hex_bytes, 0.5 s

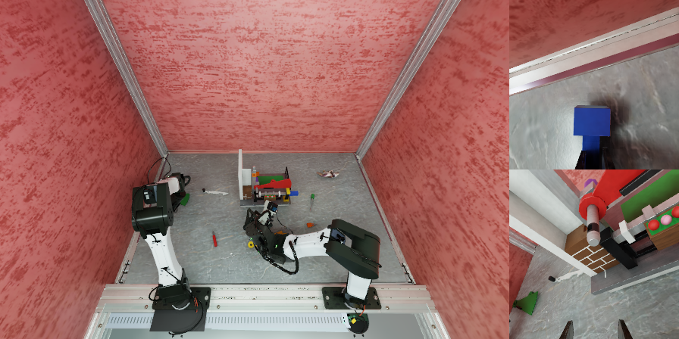R 0 776 419, -26 32 91, 79 62 1, 34. L -420 869 444, -61 77 -19, 19 38 91, 11. Camera 892, 1 77 64, 100 -1 0

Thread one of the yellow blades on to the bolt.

75083584D78061E3FF9678037FC803804806805FFF
